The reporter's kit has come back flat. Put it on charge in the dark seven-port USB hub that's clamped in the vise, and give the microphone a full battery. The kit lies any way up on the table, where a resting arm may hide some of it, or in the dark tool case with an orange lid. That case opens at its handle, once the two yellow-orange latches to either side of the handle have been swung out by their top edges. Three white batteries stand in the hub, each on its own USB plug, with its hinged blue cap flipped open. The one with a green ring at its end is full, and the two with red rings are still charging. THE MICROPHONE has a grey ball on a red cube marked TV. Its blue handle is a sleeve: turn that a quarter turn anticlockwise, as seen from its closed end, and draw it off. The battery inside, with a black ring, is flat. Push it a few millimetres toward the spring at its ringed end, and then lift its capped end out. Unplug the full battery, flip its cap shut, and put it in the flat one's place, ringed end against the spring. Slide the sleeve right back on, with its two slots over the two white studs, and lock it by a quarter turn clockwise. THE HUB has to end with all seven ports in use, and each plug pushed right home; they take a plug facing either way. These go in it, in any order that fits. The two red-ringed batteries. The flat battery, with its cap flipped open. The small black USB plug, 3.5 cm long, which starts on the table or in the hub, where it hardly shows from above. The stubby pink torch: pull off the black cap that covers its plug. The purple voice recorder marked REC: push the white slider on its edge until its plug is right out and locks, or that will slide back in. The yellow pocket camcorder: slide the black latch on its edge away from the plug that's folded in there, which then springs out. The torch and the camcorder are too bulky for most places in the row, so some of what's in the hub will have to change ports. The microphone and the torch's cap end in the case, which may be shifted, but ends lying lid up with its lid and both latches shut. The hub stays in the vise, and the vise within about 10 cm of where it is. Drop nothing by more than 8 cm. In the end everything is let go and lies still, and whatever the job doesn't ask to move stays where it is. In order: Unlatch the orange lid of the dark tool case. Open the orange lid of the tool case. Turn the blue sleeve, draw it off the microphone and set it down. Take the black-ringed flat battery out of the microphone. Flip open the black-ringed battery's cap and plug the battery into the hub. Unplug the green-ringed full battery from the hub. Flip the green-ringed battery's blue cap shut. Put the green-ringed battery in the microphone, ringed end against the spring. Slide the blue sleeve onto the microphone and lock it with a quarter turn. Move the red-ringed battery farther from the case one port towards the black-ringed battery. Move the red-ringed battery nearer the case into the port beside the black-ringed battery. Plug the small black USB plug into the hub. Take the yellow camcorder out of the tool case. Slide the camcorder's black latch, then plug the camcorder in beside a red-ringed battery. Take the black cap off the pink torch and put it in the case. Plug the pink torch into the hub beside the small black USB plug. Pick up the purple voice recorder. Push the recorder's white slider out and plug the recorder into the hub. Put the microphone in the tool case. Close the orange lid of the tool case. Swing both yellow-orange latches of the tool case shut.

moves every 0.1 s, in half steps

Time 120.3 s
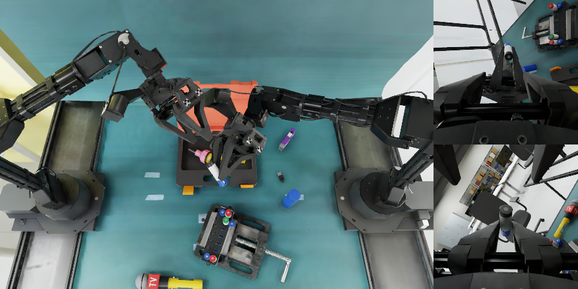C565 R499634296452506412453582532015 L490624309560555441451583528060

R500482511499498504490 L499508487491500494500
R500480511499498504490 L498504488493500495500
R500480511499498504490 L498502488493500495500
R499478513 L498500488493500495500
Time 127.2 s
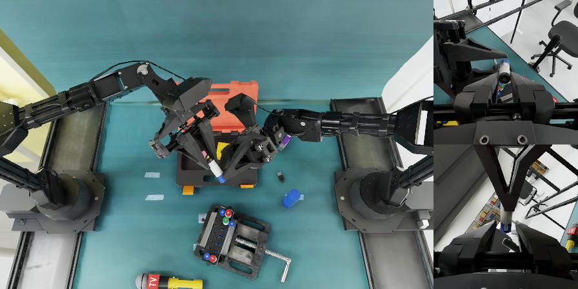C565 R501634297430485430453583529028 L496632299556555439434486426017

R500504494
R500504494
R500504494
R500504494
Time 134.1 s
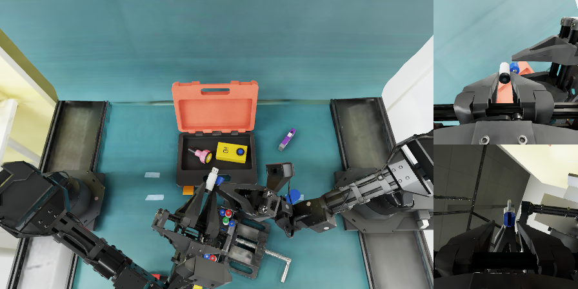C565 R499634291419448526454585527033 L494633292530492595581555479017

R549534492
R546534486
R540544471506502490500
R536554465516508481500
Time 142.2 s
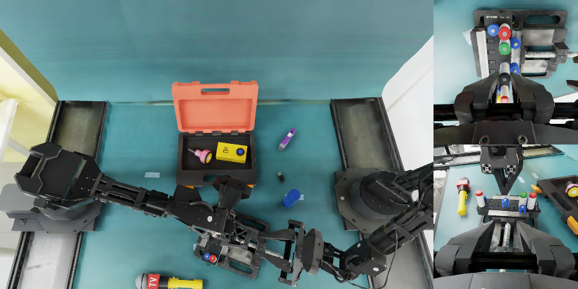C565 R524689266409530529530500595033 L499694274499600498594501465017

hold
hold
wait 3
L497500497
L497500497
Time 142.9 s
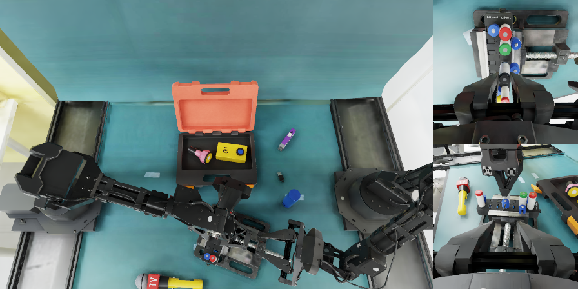C565 R524689266409530529530500595033 L499695274498600498594501466017

L498500495
L498500495
L500500496
L500500496
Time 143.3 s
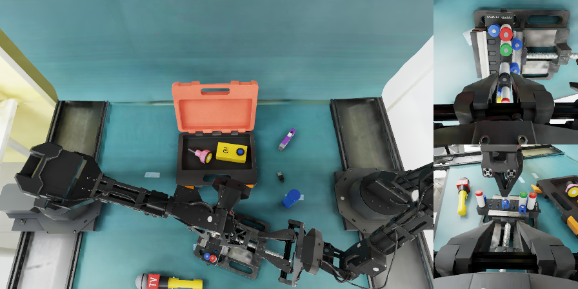C565 R524689266409530529530500595033 L499696274498600498594501466017

L500502496
L500504496
L500506494
L501508496
L501508496
L500508496
L501508496
L500508496
L501508496
L501508496
L501508496
L500508496
L501508496
L501508496
L500508496
L500508496
L500508496
L501508496
L501494496
L502480494
L502474494
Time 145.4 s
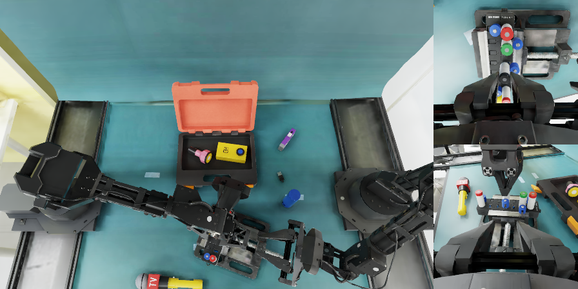C565 R524689266409530529530500595033 L498695274498600498594502466017

L505470493
L507478494
L507484494
L507492494
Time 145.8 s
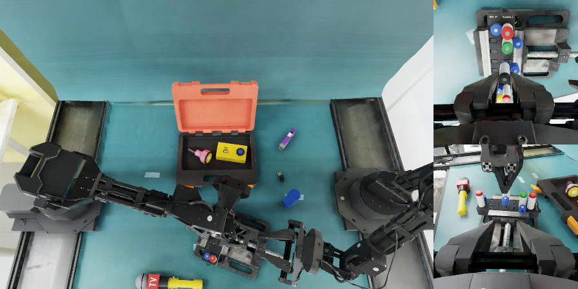C565 R524689266409530529530500595033 L498694274497600499594502466017

L507498494
L507498494
L504502495
L502506494
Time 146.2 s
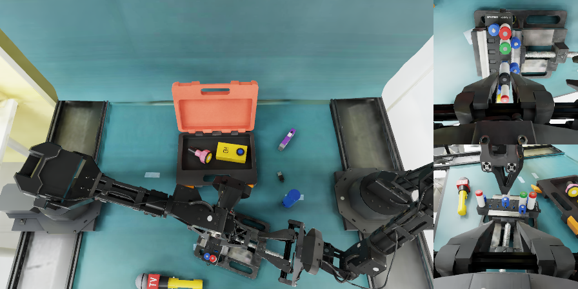C565 R524689266409530529530500595033 L499694274499600498594501466017

L501506496
L499504497
L500502496
L498502495
L498502495
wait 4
L497500497
L498502495
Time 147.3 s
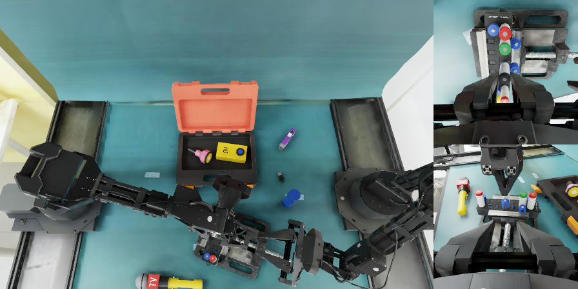C565 R524689266409530529530500595033 L499695274499600498594501466017

L498502495
L500502496
L501504498
L501504498
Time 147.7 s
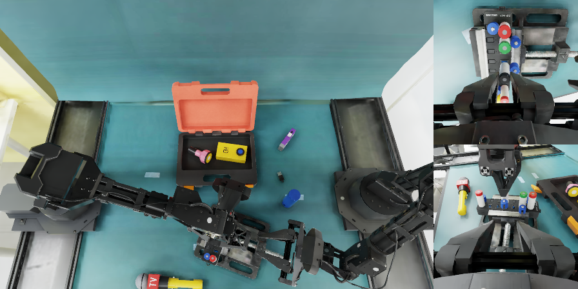C565 R524689266409530529530500595033 L499695273499600498594501466017

L498506499
L500508500
L501508498
L500510500
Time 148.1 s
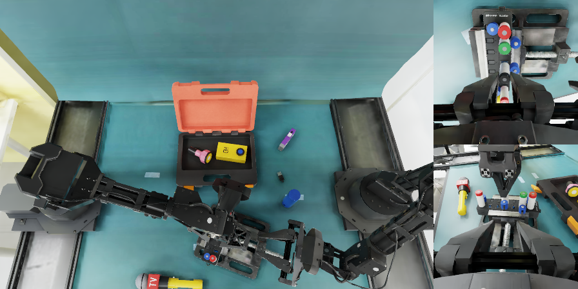C565 R524689266409530529530500595033 L499696274499600498594500466017

L500510500
L498508499
L499504497
L498504499
L498504499
L498504499
L498504499
hold
L497512501
L496520500501500503490
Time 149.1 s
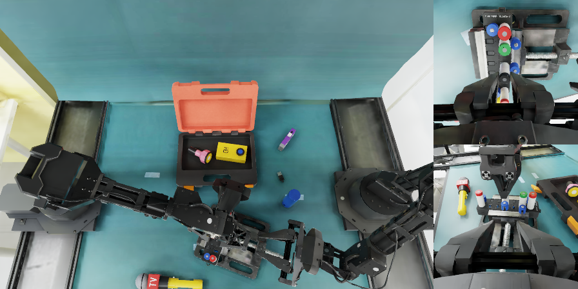C565 R524689266409530529530500595033 L499697274499600498594500466017

L494528500502500505490
L489534500501500507490
L489534500501500507490
L487536501503500508490
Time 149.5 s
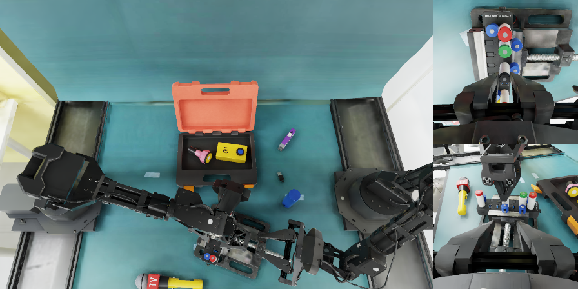C565 R524689266409530529530500595033 L499698274499600498594500466017

L488534502503500508490
L487534501503500508490
L491520501502500505490
L496510499501500503490
L501502498500500500490
L501498496500500500490
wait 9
L501500498501502498518
L500500500500500500518
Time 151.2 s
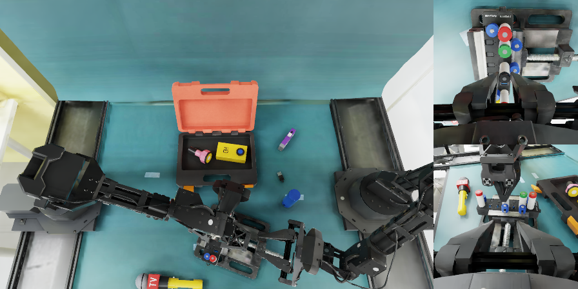C565 R524689266409530529530500595033 L499699273499600499594501466025

L498500499500500500514
L500496504
L501494507
L501494507
L500496504
L500472504
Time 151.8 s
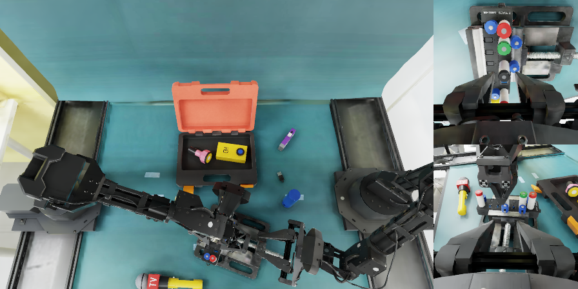C565 R524689266409530529530500595033 L499699273498600499594501466033

L500446504
R527484507 L507426514
R553466517 L514416523499502493500
R556462516 L517442533499502493500
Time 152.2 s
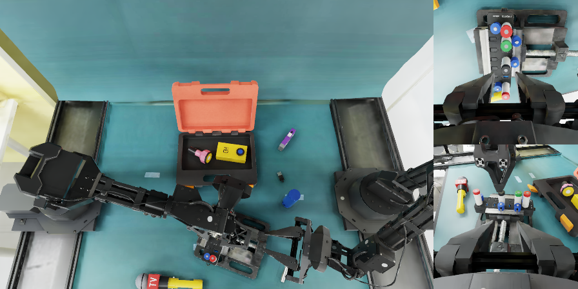C565 R530686268409531529530500595033 L499691275497600499594502466033

R543472515 L518466535
R531484515 L518482531
R522488511 L516486524
R519490507 L513490520
